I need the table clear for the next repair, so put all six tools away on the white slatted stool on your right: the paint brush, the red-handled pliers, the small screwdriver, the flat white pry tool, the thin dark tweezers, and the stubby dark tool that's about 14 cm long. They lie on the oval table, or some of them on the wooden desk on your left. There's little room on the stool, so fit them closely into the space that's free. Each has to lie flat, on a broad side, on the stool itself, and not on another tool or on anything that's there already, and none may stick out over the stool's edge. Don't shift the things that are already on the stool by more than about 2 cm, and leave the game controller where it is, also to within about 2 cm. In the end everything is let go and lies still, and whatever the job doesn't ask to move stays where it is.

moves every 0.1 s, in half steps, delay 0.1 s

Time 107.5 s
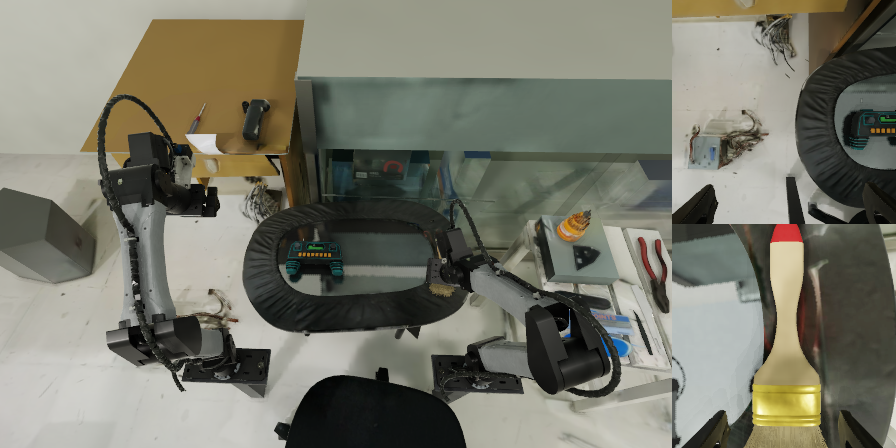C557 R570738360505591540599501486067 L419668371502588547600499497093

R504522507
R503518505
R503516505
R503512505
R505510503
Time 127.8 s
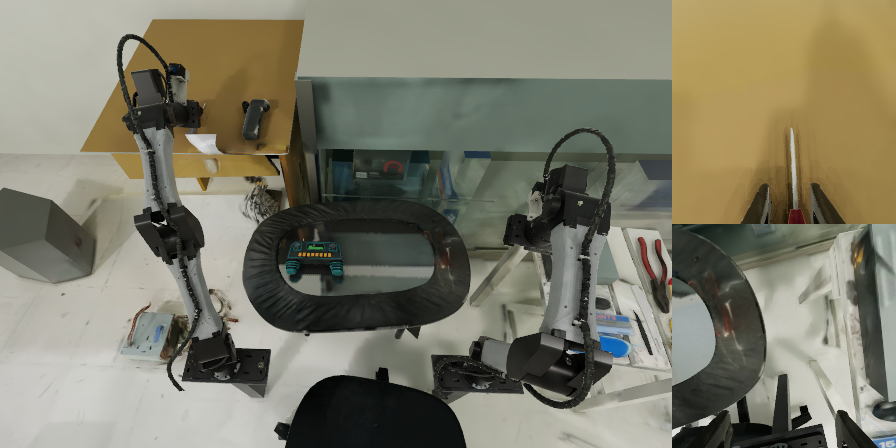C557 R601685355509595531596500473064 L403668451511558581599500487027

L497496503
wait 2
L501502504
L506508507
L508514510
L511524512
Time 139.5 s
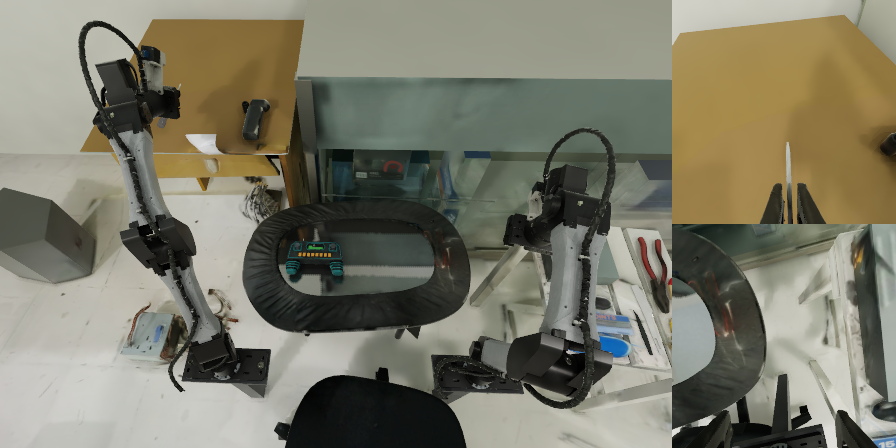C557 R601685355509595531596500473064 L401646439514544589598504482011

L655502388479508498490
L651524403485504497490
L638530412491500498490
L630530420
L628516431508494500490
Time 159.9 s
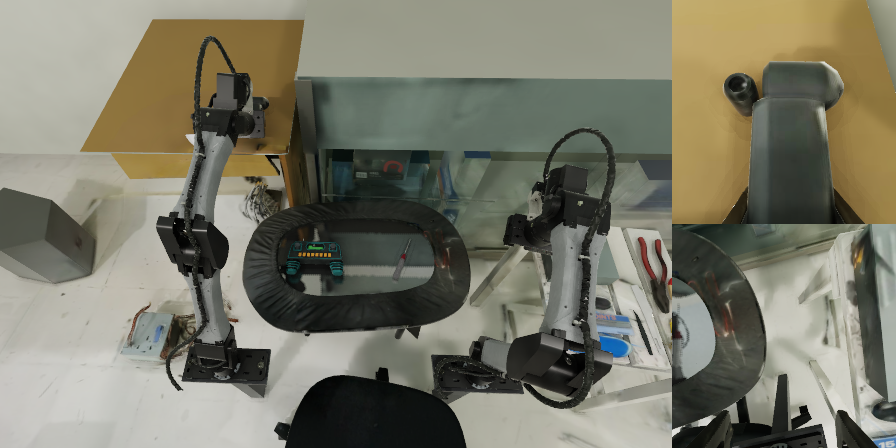C557 R601685355509595531596500473064 L443667438503567575600500496042

L503436493512500499490
L503422479512498499490
L513428428508504500490
L525464384498510500490
L558508356484516503490
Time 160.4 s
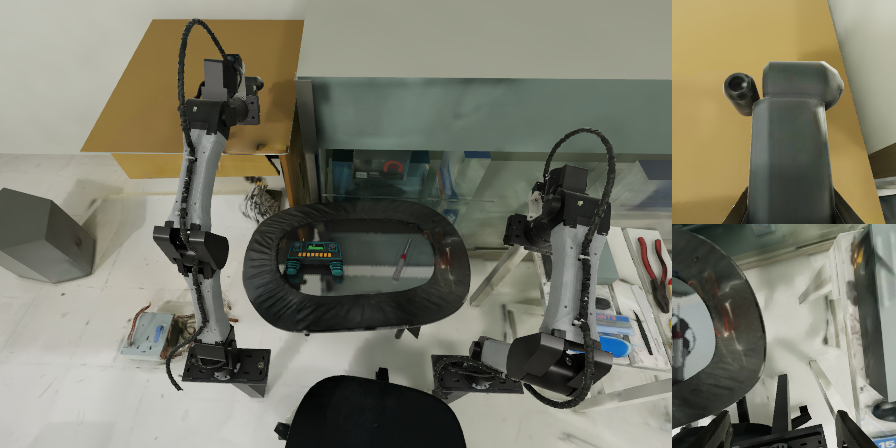C557 R601685355509595531596500473064 L443654432504562579600500495042

L584502361488520503490
L612500387498520500490
L624516403500518500490
L631530426500512500490
L634532448505510497490
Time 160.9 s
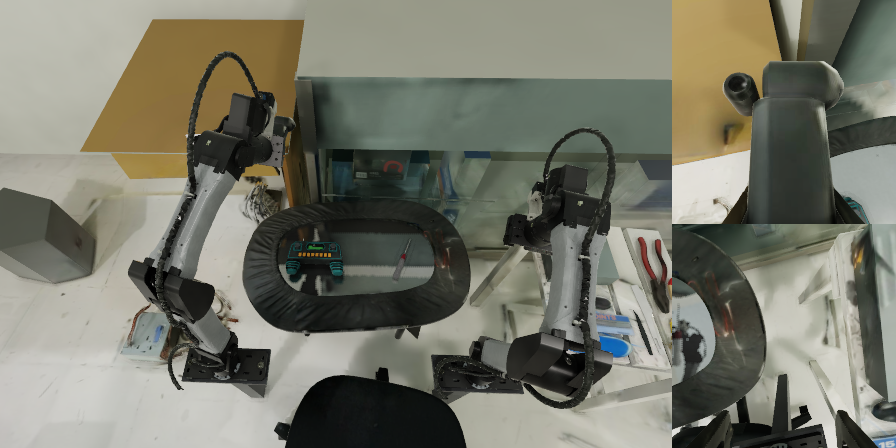C557 R601685355509595531596500473064 L464658403515569571597501478042

L621556471509504496490
L603580483511502495490
L591594494511498494490
L593592502514498491490
L600586507518500488490
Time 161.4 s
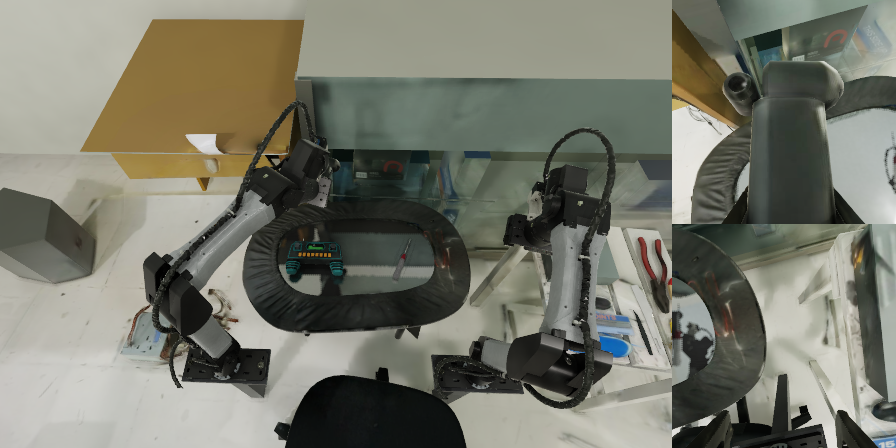C557 R601685355509595531596500473064 L487680392520573565594503467042

L607592509518502488490
L609604513516502488490
L611614512514502491490
L609612511512502491490
L607604509512502489490
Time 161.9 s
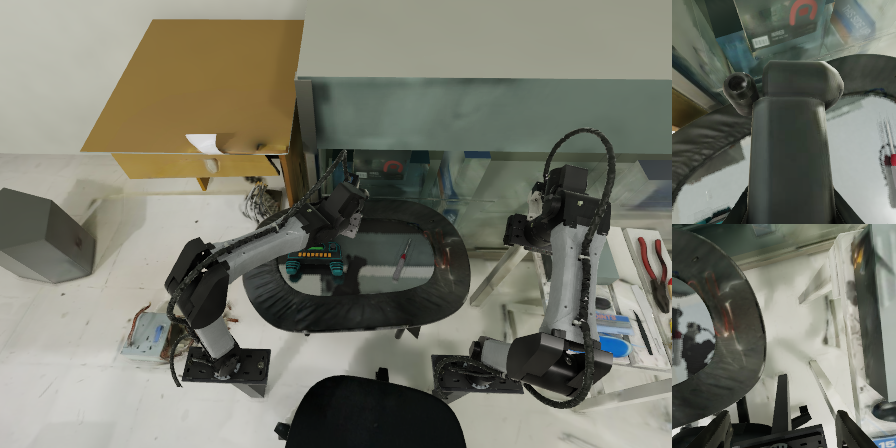C557 R601685355509595531596500473064 L506705387525572565592503461042

L599592511514502489490
L590584511512500489490
L576576510512498491490
L566570510510494492490
L550556512510494492490
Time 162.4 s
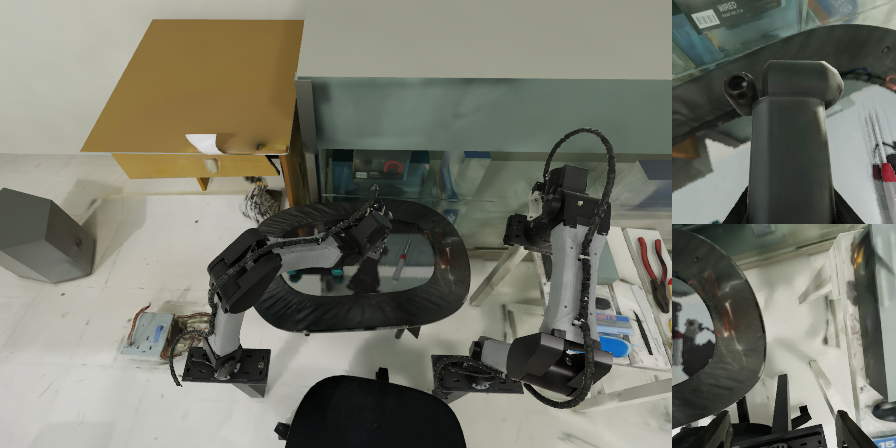C557 R601685355509595531596500473064 L523727385529571564590502456042

L538548514509492494490
L526530517509492494490
L520522516509494494490
L518510515507494494490
L513506513507496496490
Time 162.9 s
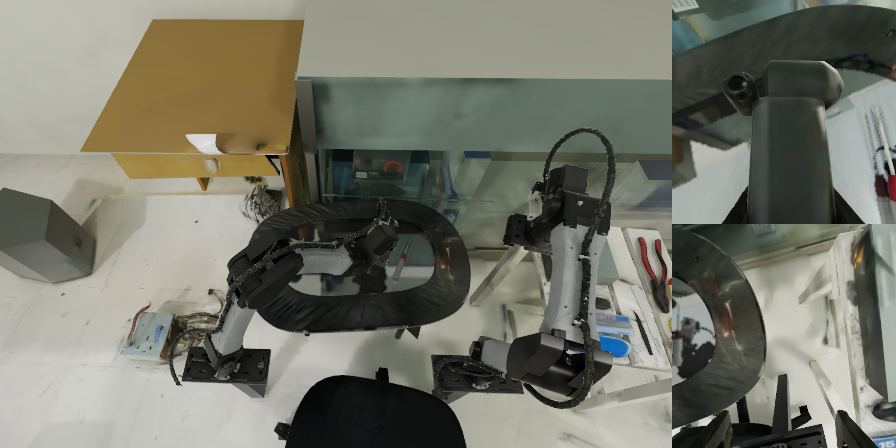C557 R601685355509595531596500473064 L527735385530570565590501457042

L508508510506496499490
L508510508504496501490
L506512509504496501490
L506512507504496501490
L506510507504496501490
L506510507504496501490
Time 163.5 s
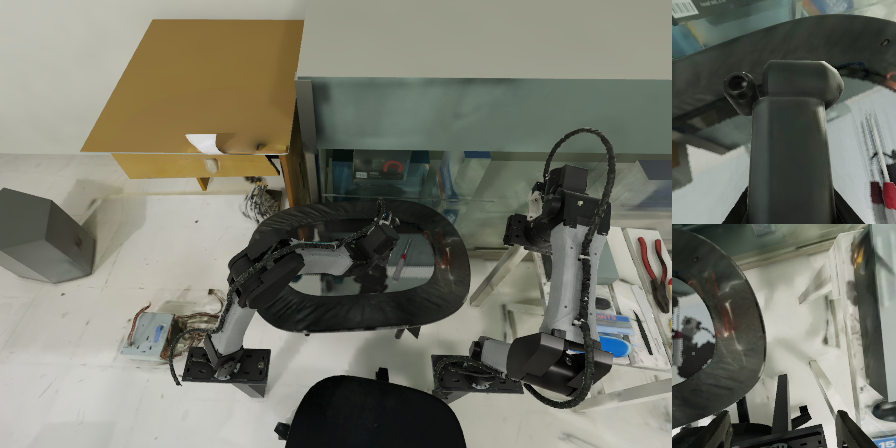C557 R601685355509595531596500473064 L528735386531568567591500458042

L504512507
L506512507
L504512507
L504512507
L504512507
L504512507
L504512507
L505510505
L505502505
L507492505
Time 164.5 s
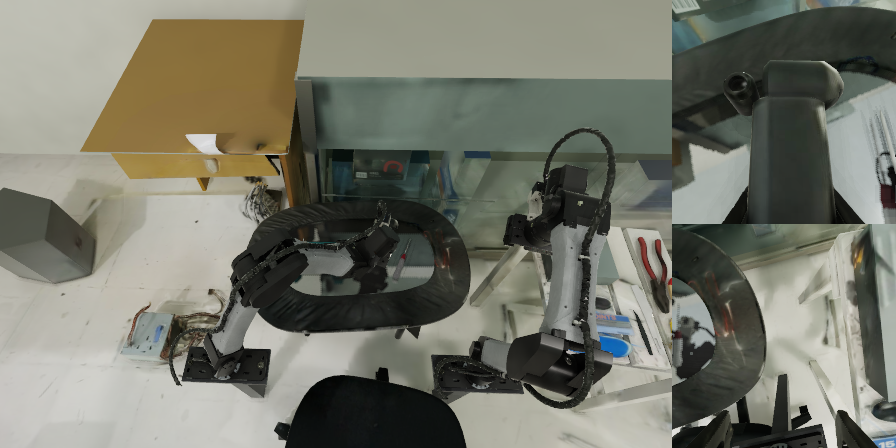C557 R601685355509595531596500473064 L528737386529568567591502459042

L508488507
L508488507
L507490505
L507490505
L507490505
L507490505
L507490505
L507496505
L505502503
L502514500
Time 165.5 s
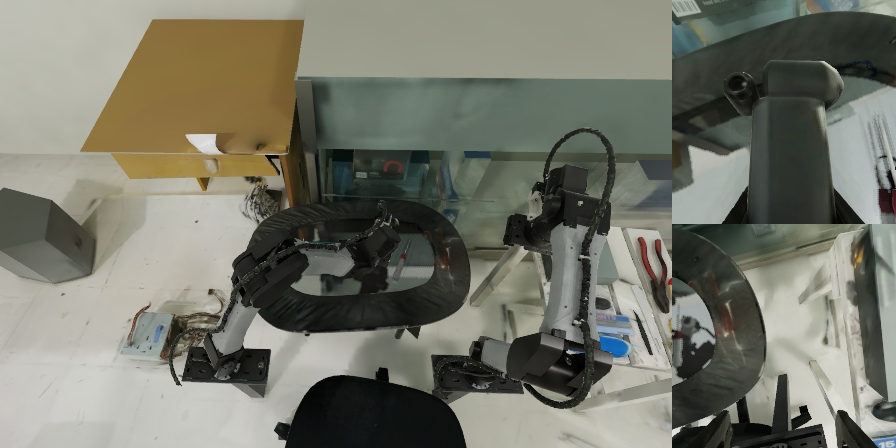C557 R601685355509595531596500473064 L528737386530567568591501459042

L500522498
L498526498
L495526497
L493524497
L493524495
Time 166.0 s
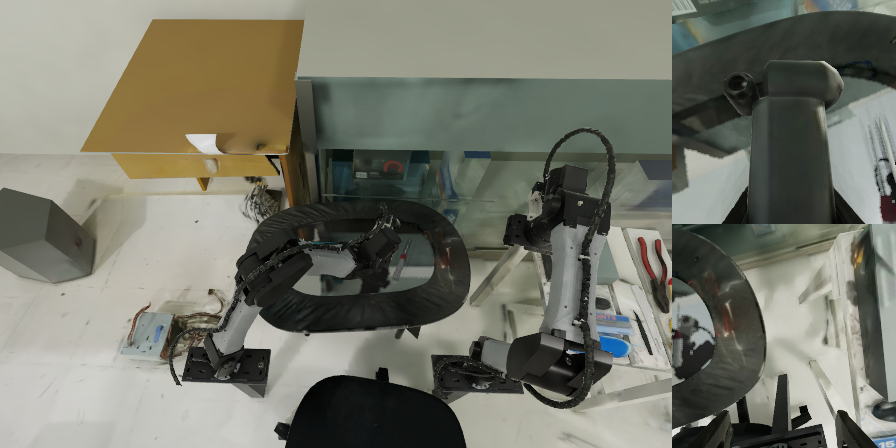C557 R601685355509595531596500473064 L530739387530566569591500459042

L490522494
L490522494
L488520492
L488520492
L488520492
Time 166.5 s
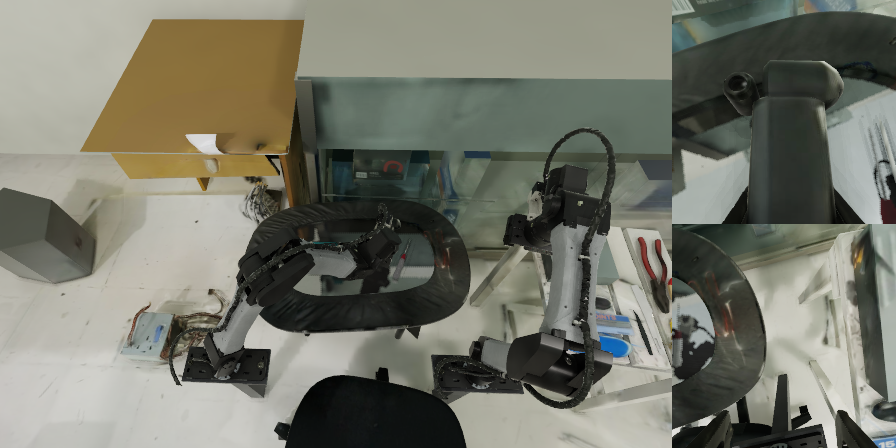C557 R601685355509595531596500473064 L530739387531565569591500459042

L488520492497500505490
L486520493497500505490
L486520493497500505490
L488520492497500505490
L488520492497500505490
L488520492497500505490
L488518492
L488518492
L488516492
L490514494
L490514494
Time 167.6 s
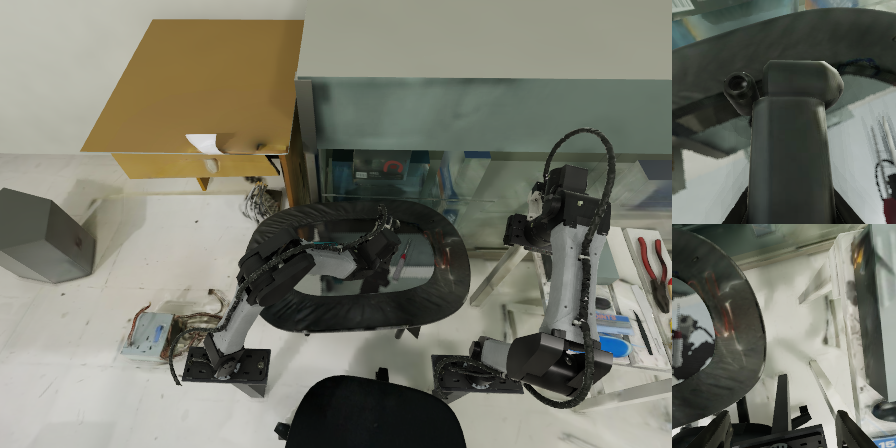C557 R601685355509595531596500473064 L530740387531566569591500459042

L490514494
L490514494
L490514494
L490514494
L490514494
L493512495
L495506497
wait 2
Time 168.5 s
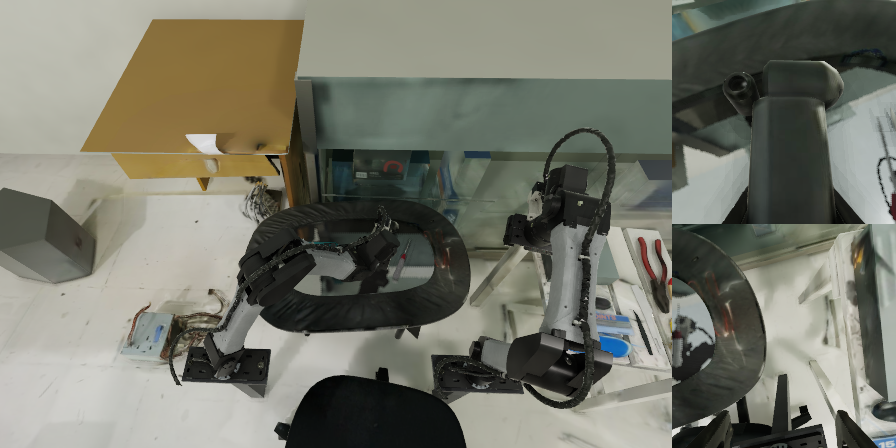C557 R601685355509595531596500473064 L529742387530566568591501459042

L498502498498500502518
L498502498498500502518
L498502498498500502516
L498504498
L497504497
L499504496
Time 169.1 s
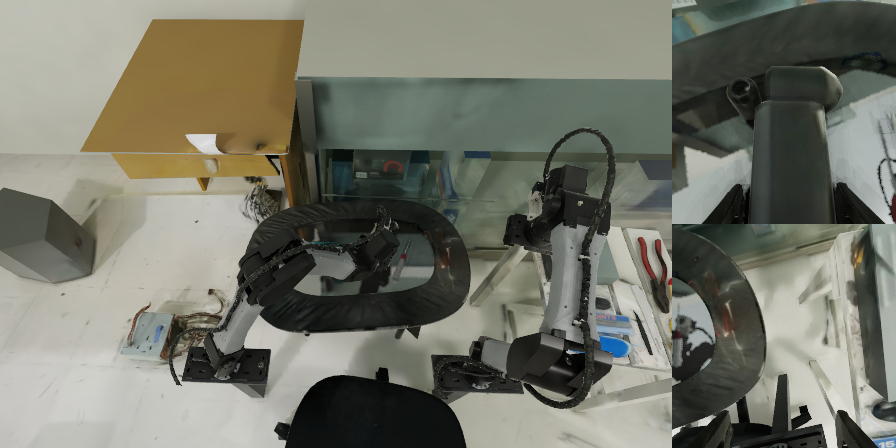C557 R601685355509595531596500473064 L529741387530566569592501460059

L502480500
L507456503
L507440505
L507428503
R486510503 L498396498
R472520504 L493370495
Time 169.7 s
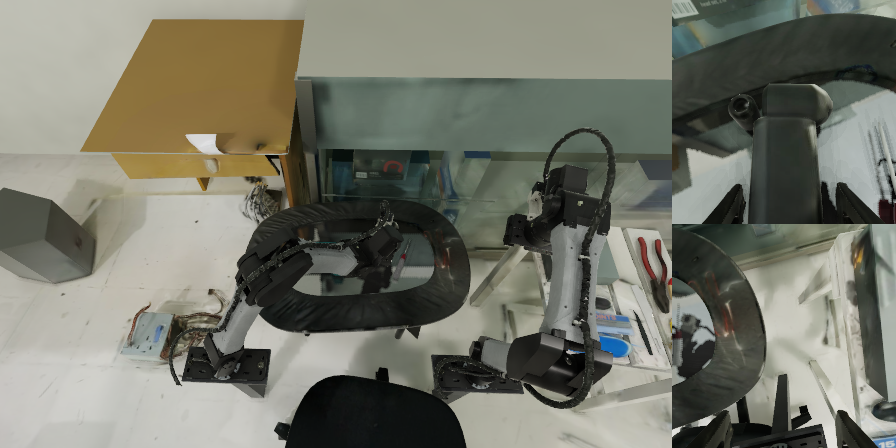C557 R601685355509595531596500473064 L530736388529567569592502460059

R438546508492504502474 L448370487492500502500
R415562513488508503474 L401384477487500505500
R393580517484516503486 L354430463476500511500
R386592521480524504500 L325472459465498518500
R380600524479528505500 L320500454460500523500
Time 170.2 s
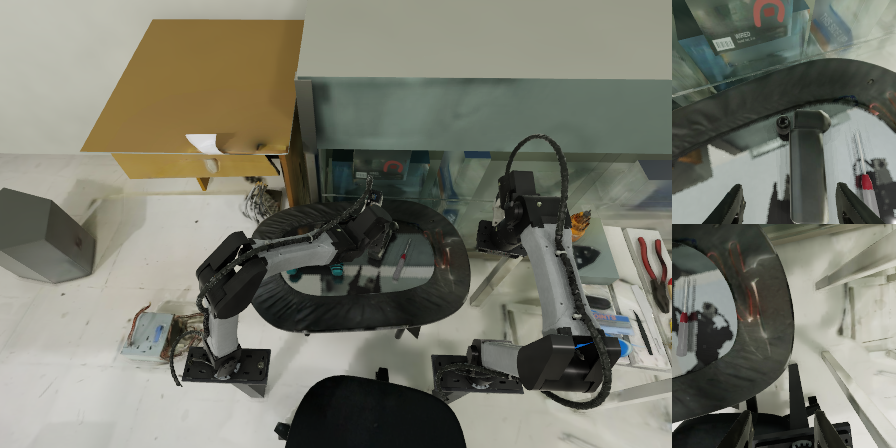C557 R584696356504597522597501478038 L517713386529567568593498462059

R379600527480532504500 L324508445458502522500
R381598526482532504500 L327506438457506520500
R381594526485532505500 L328500438457506518500
R389588525485528507500 L336498436457508518500
R394582521486526509500 L344502432456510516500
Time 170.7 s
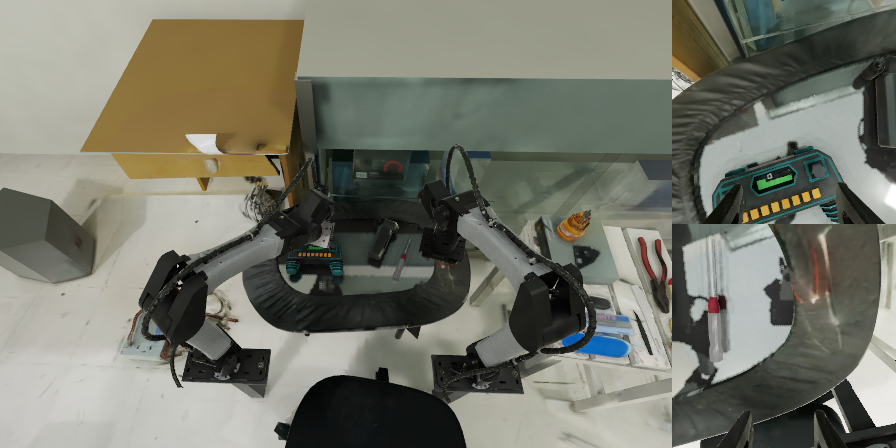C557 R558716359504600504595498469038 L483710382518581556595500469059

R408570518492522508500 L357508429458512513500
R416560521495518507500 L369510429458512513500
R438550518499512506500 L393508432463512510500
R456548514501510506500 L408504436465514508500
R474538510503508503500 L428500444474514504500
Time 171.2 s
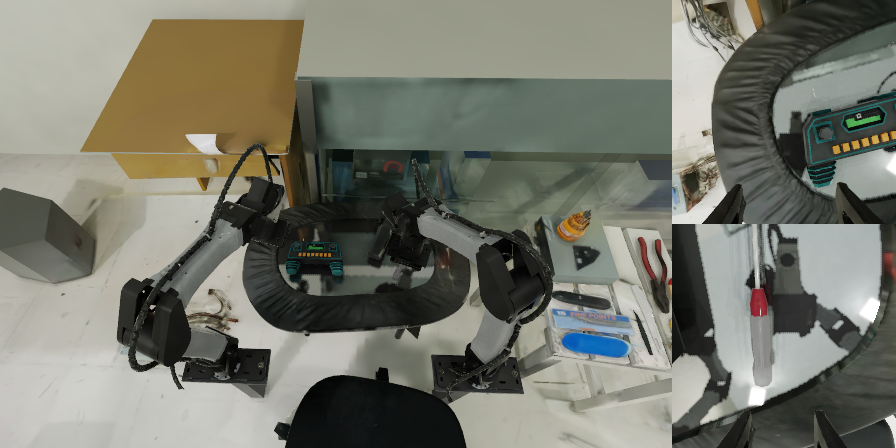C557 R543731362501600497592498461038 L455709377509591541596503472059

R484534502 L442494451482514500500
R493526495 L465488461489514496500
R498520492 L476490464491512496500
R500514490 L491496467491510496500
R501512487 L497500470491508496500
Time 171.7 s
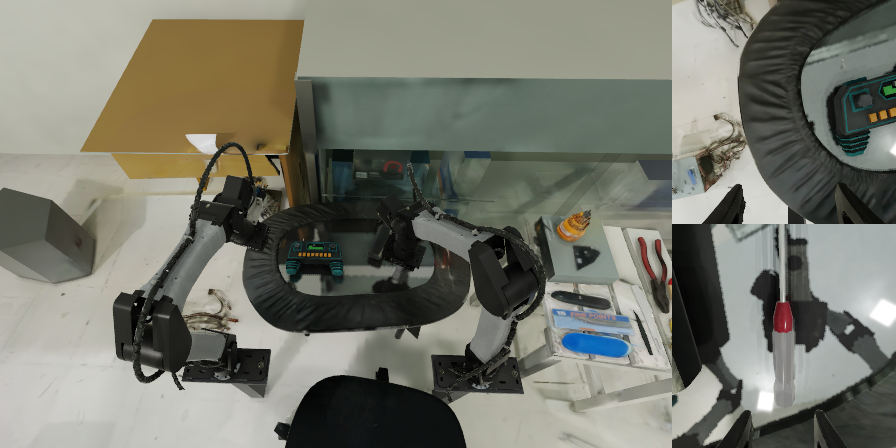C557 R540734364499600500591501459038 L444708373508593536595504470059

R501512485493500497500 L502500473490508494500
R503512485493500497500 L502500473490506494500
R503512485493500497500 L502500473492506493500
R503512485493500497500 L503498475493504495500
R503512485493500495500 L501498475493504495500
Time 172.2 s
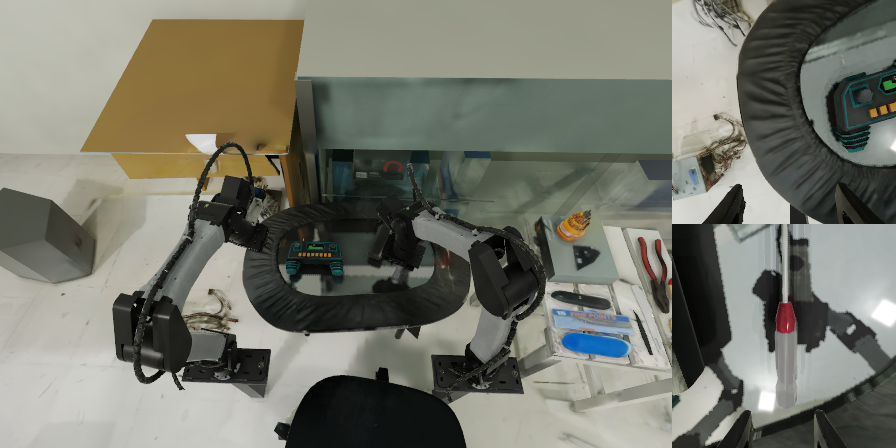C557 R539734364498600500591502459038 L444708373509593535595503468059

R503512485495500495500 L501500475493504495500
R503512487495500495500 L501500475493504495500
R503512487495500495500 L501500475493504495500
R505512487495500495500 L501500475493504495500
R505512487495500495500 L501500475493504495500
R505512487495500495500 L501500477493504495500
R505512487495500495500 L502502483493502497500
R505512487495500495500 L502504489
R506510489495500495500 L501504494
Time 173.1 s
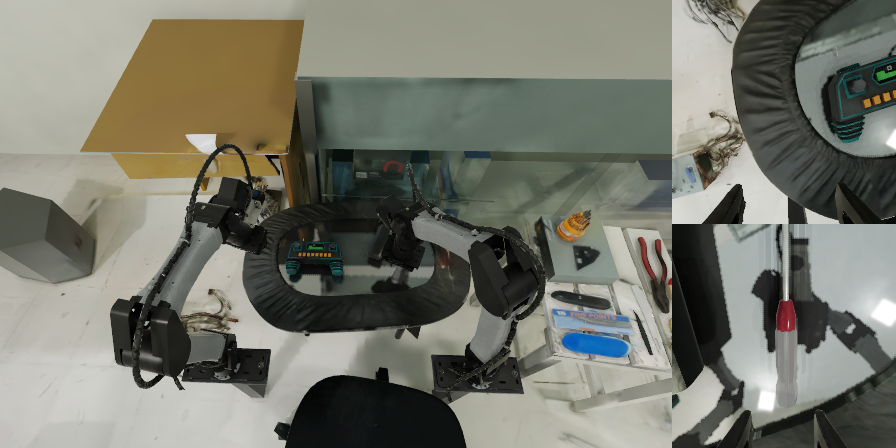C557 R539735364499600500591501459038 L444707370511594533594501466059

R504506491 L502502498
R505502495
R503500497
R503500497
R503500497
R503500497
hold
R503502497
hold
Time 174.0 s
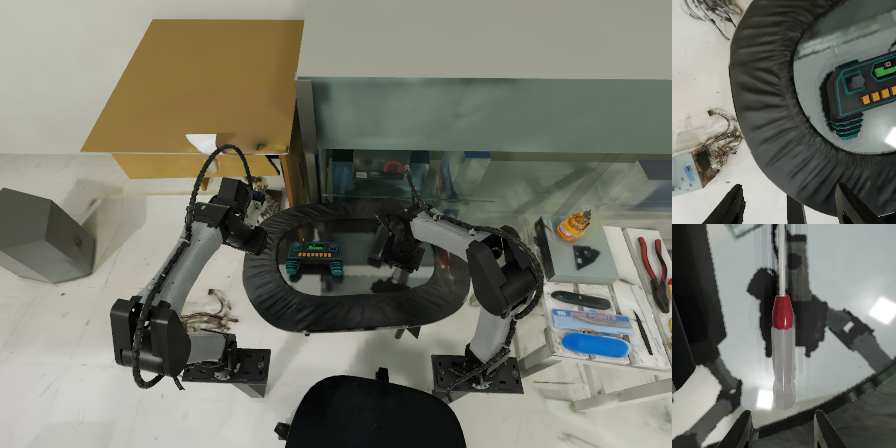C557 R539736363499600499591500459038 L444708369511594531594500466059

R502506498
R500510498
R500518498
R498524498
R498526500
R497524505
R498520509
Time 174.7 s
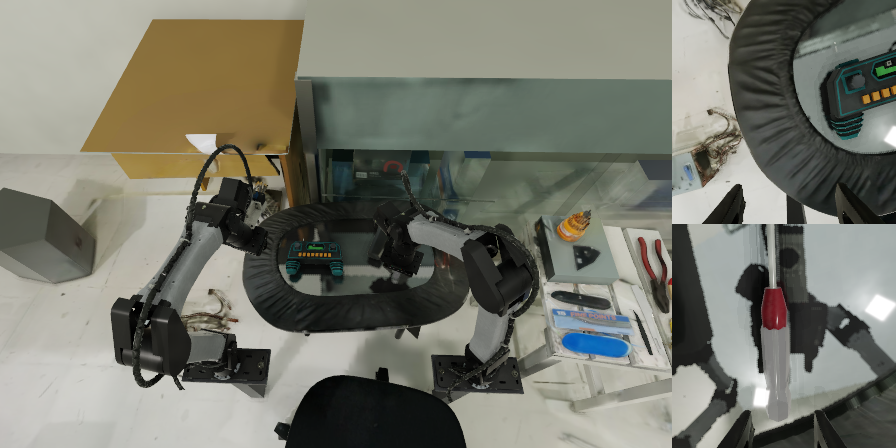C557 R539740361501600496591498459038 L444708369511594531594500466059

R498518509
R498514509
R498512509
R498508509
R499508506
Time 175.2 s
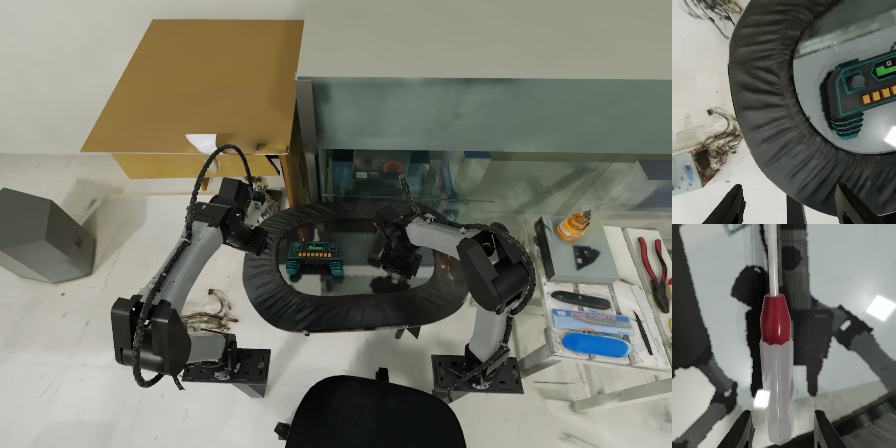C557 R539743362501600497591498459038 L444708369511594531594500466059

R501504504
R501504504
R501502506
R499502506
R499502506502502502462
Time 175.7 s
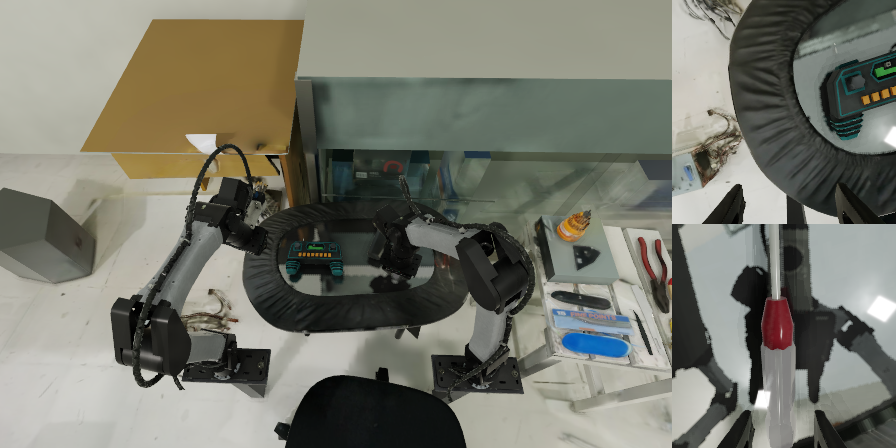C557 R539743362500600497591498459038 L444708370511594531594500466059

R501502504502502502462
R501500504502502502484
R501500504502502500485
R501500504500500500485
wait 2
R501500504
R501500506
R499500504
R499500504
R499500504
R499500506
R499500504
R499500504
R501500504
R501500504
R501500504
R501500504
R501500504
R501500504
hold
R498482502
R498464502
R499446504
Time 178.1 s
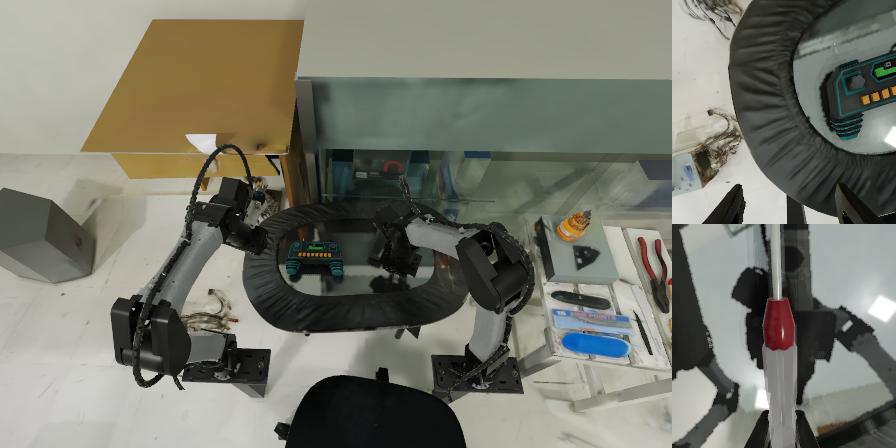C557 R539743362500600497591499458016 L444708370511594531594500466059

R502436502
R528410488507498505490
R554384478514496507490
R593368465520492508490
R622374450520486506490
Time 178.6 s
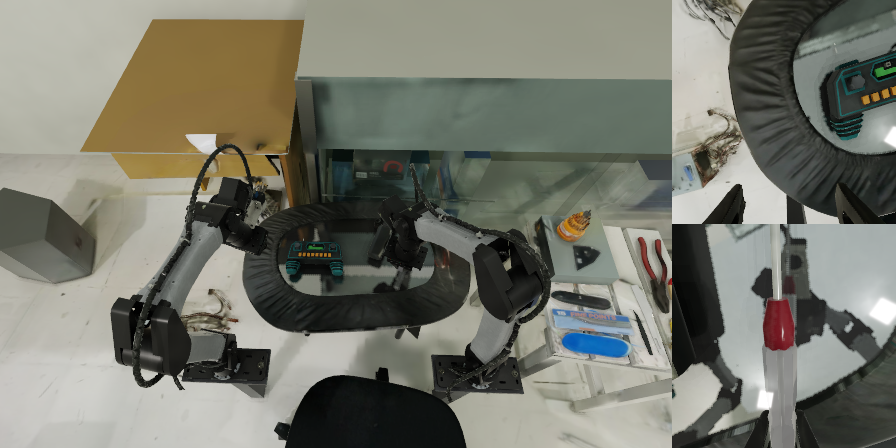C557 R542730362498600502591503459016 L444708370511594531594500466059

R638392437516480498490
R639400432515474495490
R635404433514470491490
R634404431515468486490
R632404432514466479490
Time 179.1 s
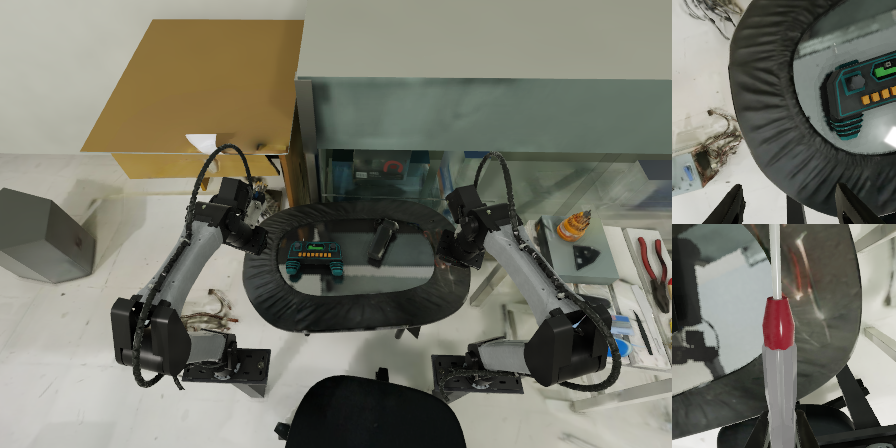C557 R570707354496599516593510464016 L444708370511594531594500466059

R629396437515464476490
R628392441514464470490
R628394441509464465490
R624396442504462460490
R623396446499462459490
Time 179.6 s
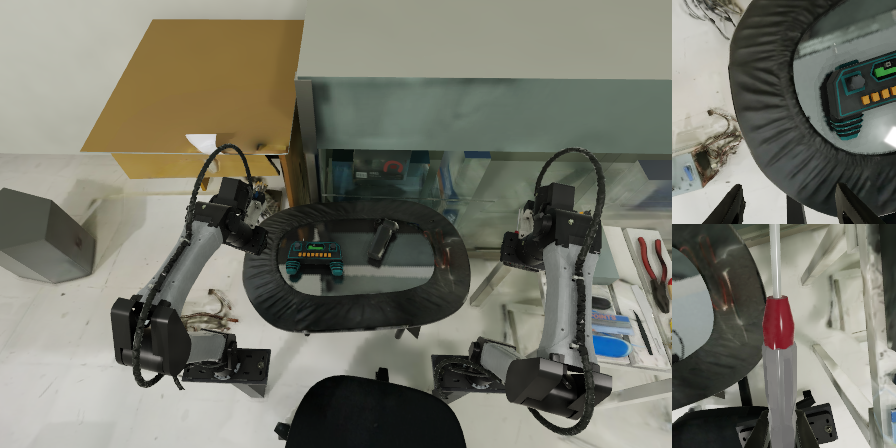C557 R599687344509596526596498472016 L444708370511594531594500466059

R623398452493462459490
R624400458489462457490
R629412461486466462490
R635422462484472465490
R642454467481478478490
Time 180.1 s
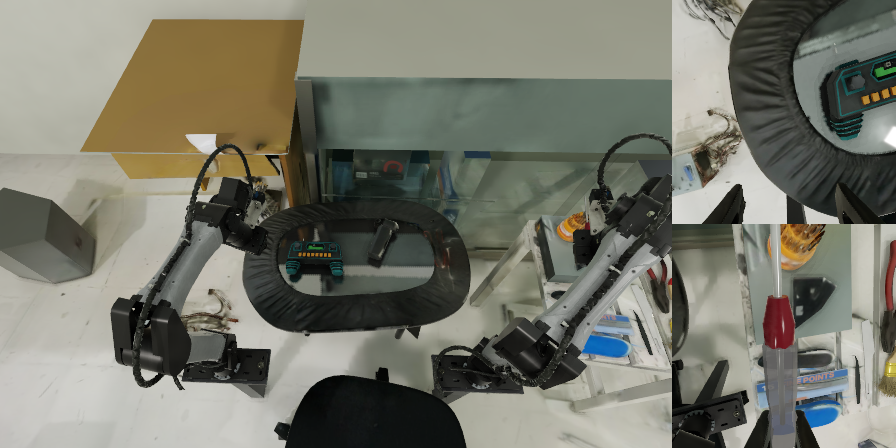C557 R629668336530592524595474483016 L444708370511594531594500466059

R648478473479482486490
R627536482475484508490
R602578490476486522490
R570602493481488527490
R556600494486490521490
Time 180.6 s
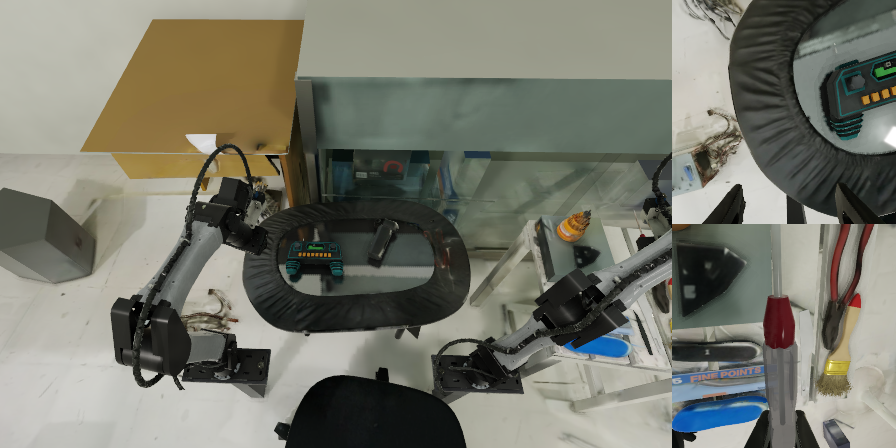C557 R657674331525596509597475492016 L444708370511594531594500466059

R544586496492492518490
R543578501495494515490
R535566502497496515490
R523560503496498517490
R511542502496498517490
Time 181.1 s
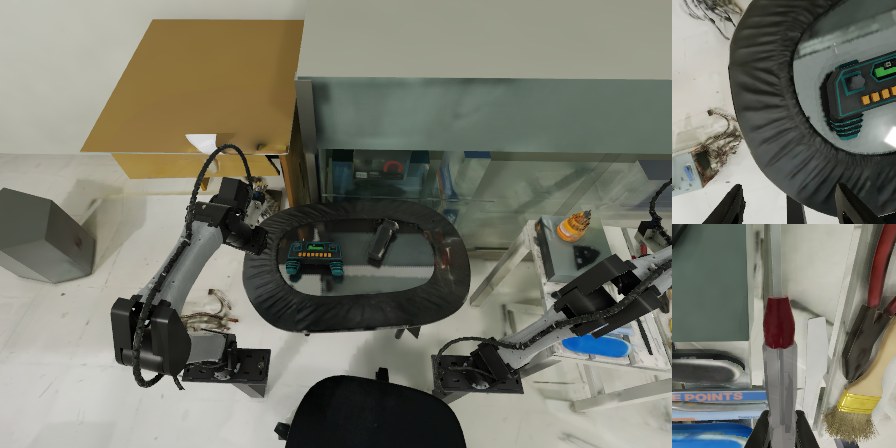C557 R666693330509600501600491497016 L444708370511594531594500466059

R503528503496500519490
R500506500499500513490
R494492499501500506490
R487486497
R489486496
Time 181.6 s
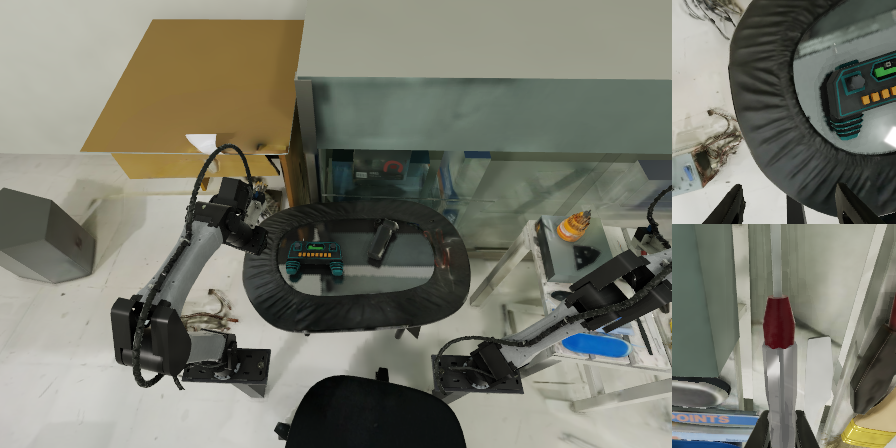C557 R668699331500600497600500497016 L444708370511594531594500466059

R489486496
R491486498
R491486498
R491486498
R491486498
R491486498
R491486498
R494486499
R494486501
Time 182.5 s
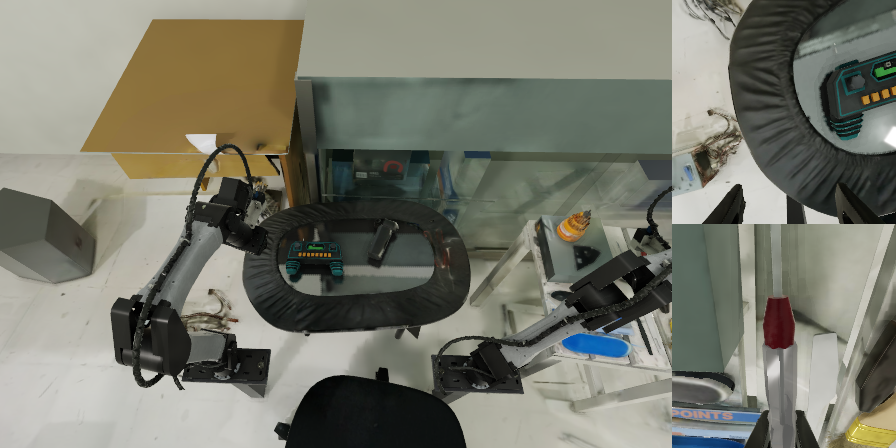C557 R668699330499600496600501497016 L444708370511594531594500466059

R497486503
R497486503
R497486505
R497488505
R497488505
R497488503
R497488503
R497488505
R497488505
R497488505
R497488505
R497488505
R496494501
R495500497
R495512495
R494524493
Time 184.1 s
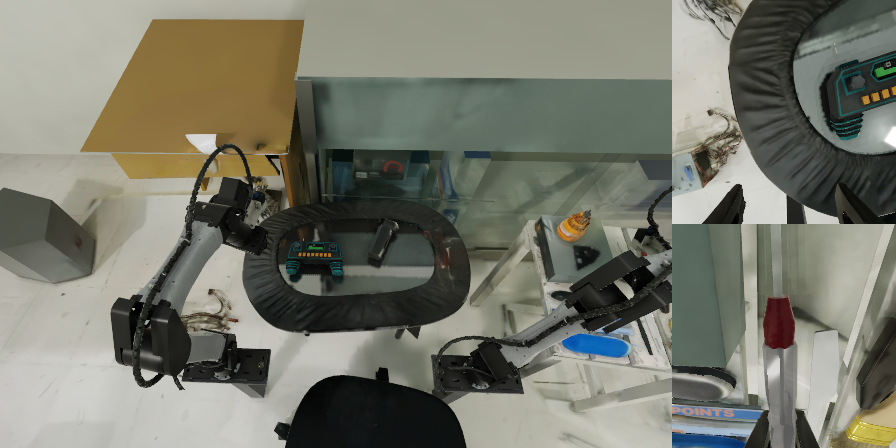C557 R667699329499600497600501497016 L444708370511594531594500466059

R500528498
R505530503505500497490
R508526507505500495490
R506524507505500495490
R505518505505500495490
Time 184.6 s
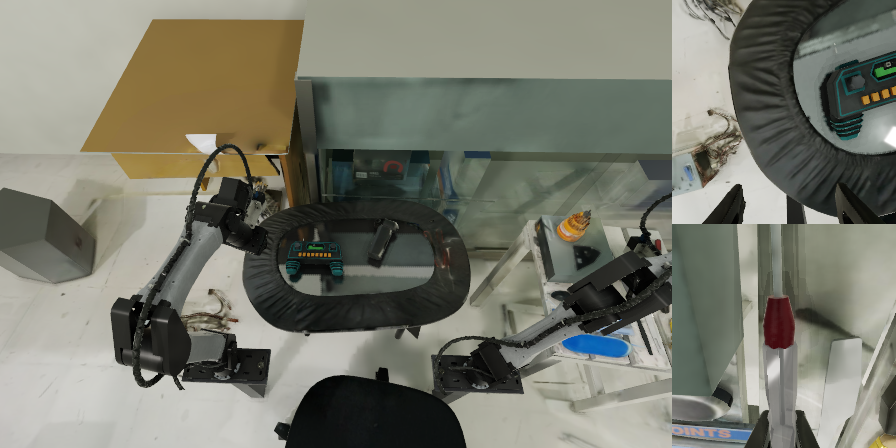C557 R666705328497600496600503497016 L444708370511594531594500466059

R505514505505500493490
R503510505505498495490
R503508505505500495490
R503506505505500495490
R501504504
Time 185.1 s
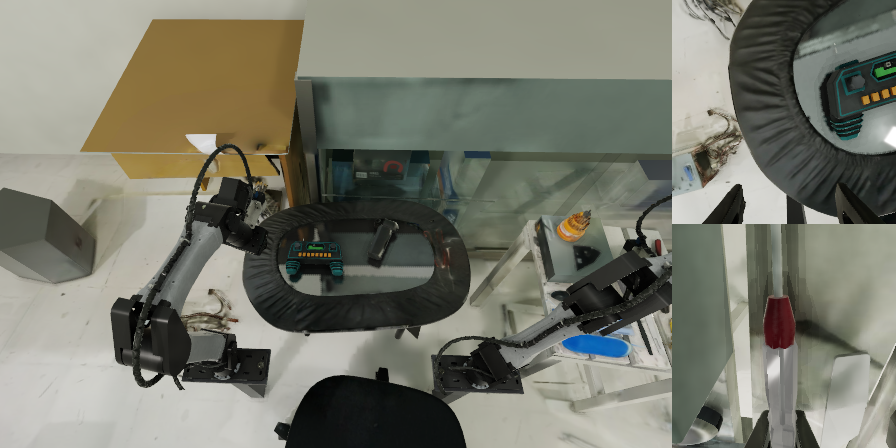C557 R667709328498600497600502497016 L444708370511594531594500466059

hold
hold
R499498504
R498498502
hold
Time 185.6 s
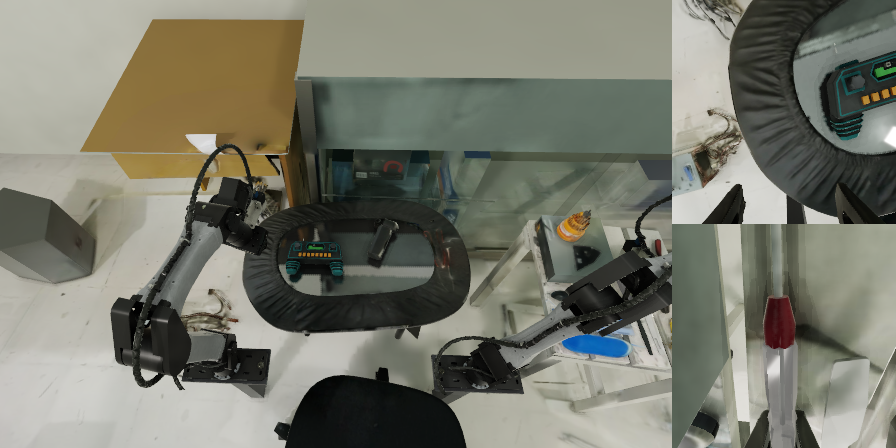C557 R667709328499600497600501497016 L444708370511594531594500466059

hold
hold
hold
R498500502502500500514
R498500502502500500514
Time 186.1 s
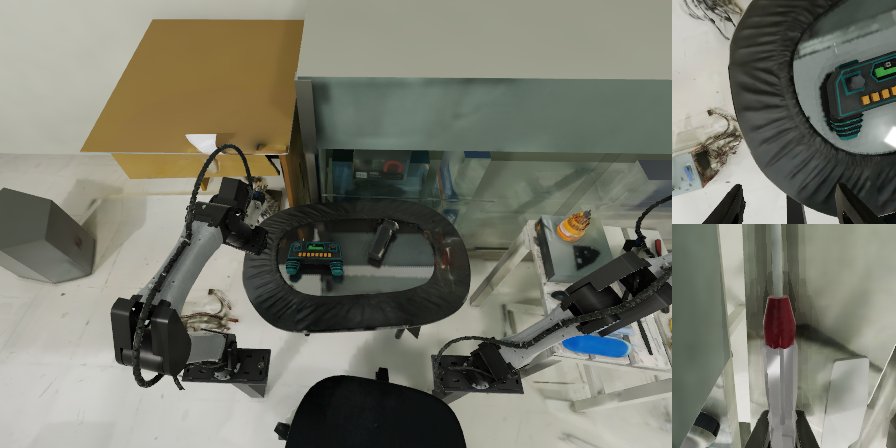C557 R667709328499600498600501497016 L444708370511594531594500466059

R500500502500500500512
hold
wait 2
R500482500501500494500
R502464502504500489500
R500448502507500484500
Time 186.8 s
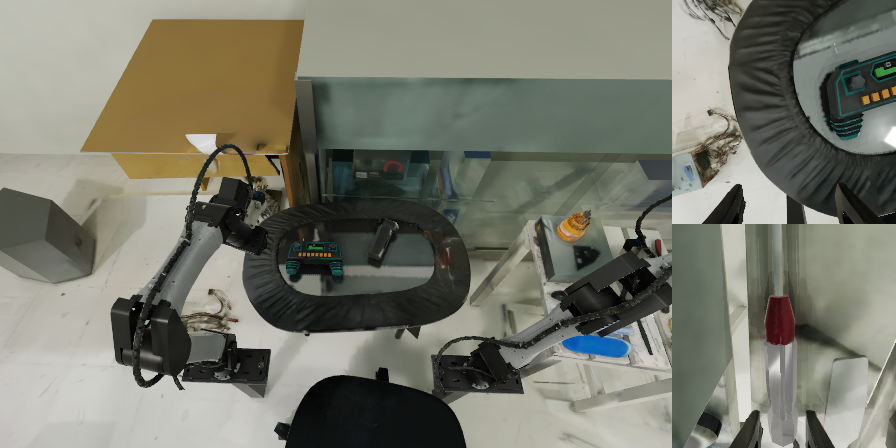C557 R667708329500600499600500497028 L444708370511594531594500466059

R499438504506500480500
R488410511508500480500
R475386518508500480500
R447368530513502483500
R417366543517504486500
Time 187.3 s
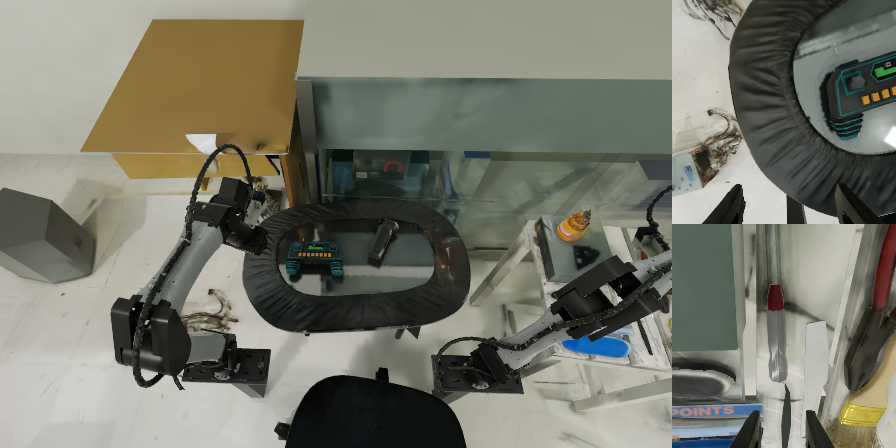C557 R666693330514599505599486497028 L444708370511594531594500466059

R375414554519508502538
R350460564521514514538
R337502571518518525520
R340520574514522528500
R349530576512524526500
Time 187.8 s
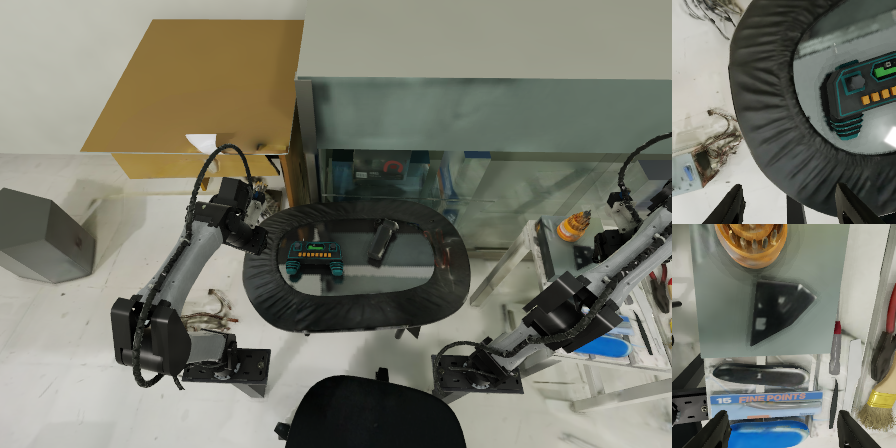C557 R640678341515597517599486496066 L444708370511594531594500466059

R353536578510528525500
R361548576508532519500
R368556578507534513500
R374564579510536506500
R381564584512536499500
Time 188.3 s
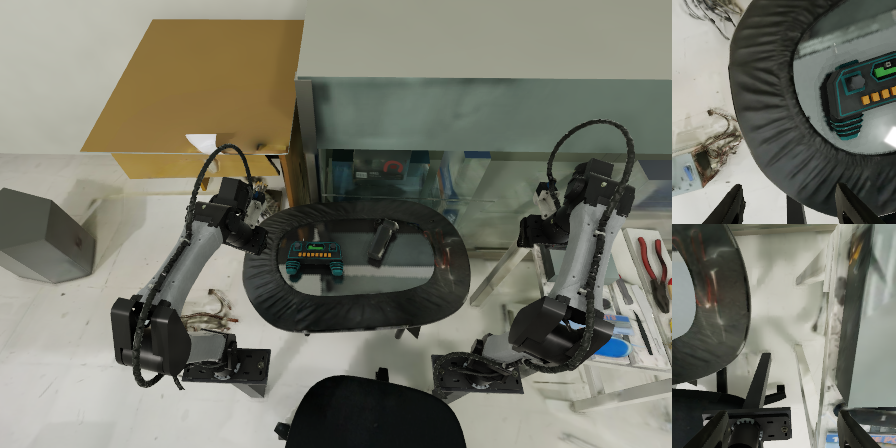C557 R606687354501598518600500491066 L444708370511594531594500466059

R384564587517538494500
R385560593523540493500
R386560595526540490500
R387562599528540490500
R384566604526540490500
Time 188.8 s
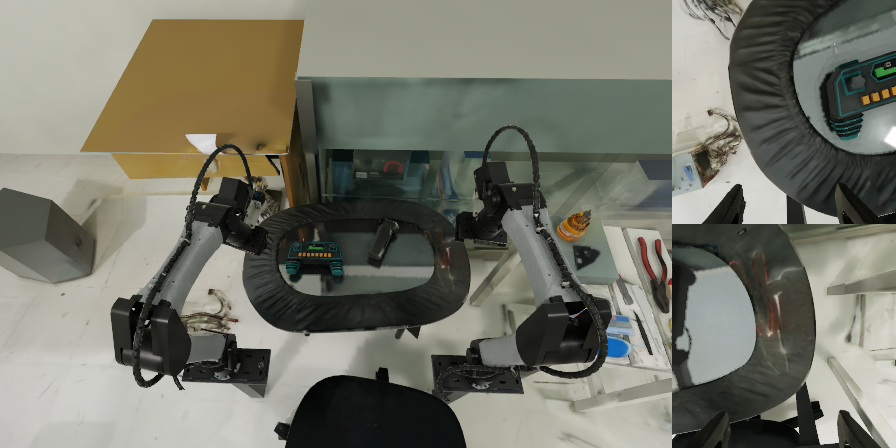C557 R577700366503597522598501482066 L444708370511594531594500466059

R382568604528538490500
R381566602529536492500
R381560600531534491500
R389546598531532493500
R394536597532530495500
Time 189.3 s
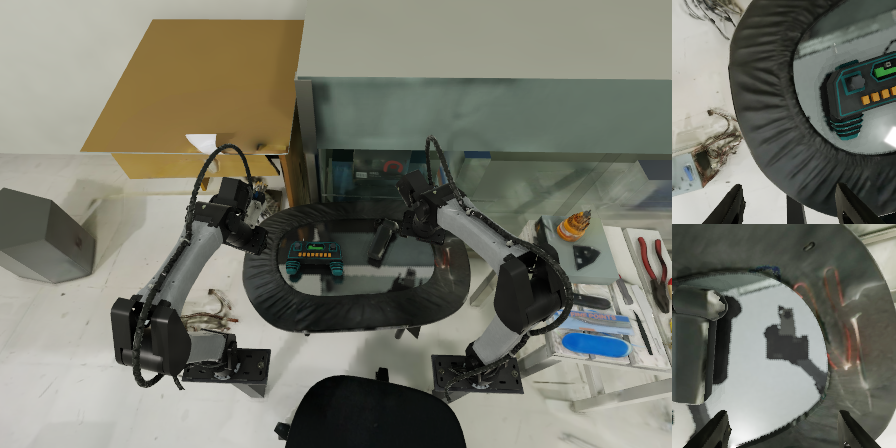C557 R550716379511595528596497471066 L444708370511594531594500466059

R412534583528524496500
R426538572521520495500
R448542552515514495500
R462546543513510495500
R480540531513508495500
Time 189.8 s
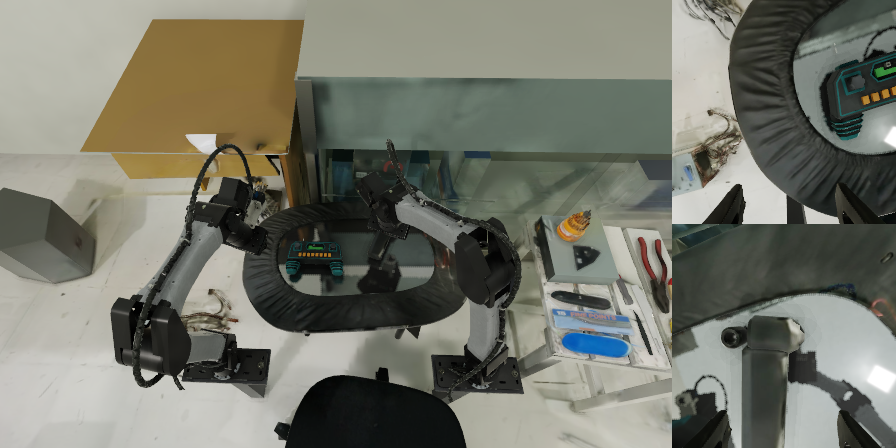C557 R534725390514593533593499463066 L444708370511594531594500466059

R486532528513508495500
R491522523511506494500
R495520515508504492500
R499518513507504492500
R499516513507504492500
